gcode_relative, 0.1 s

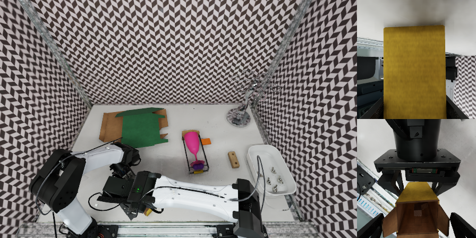R 108 86 161, 22 21 -95, 69 -72 0, 90. L 116 94 86, -64 -62 -45, 69 -72 0, 64. Camera -42 -53 797, 64 0 -77, 0 -100 -1

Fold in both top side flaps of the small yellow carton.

T1 G91 G1 X0.0 Y0.4 Z-0.1 A0.0 B0.0 C0.0 S91.4
T2 G91 G1 X0.0 Y0.0 Z0.0 A0.0 B0.0 C0.0 S57.8
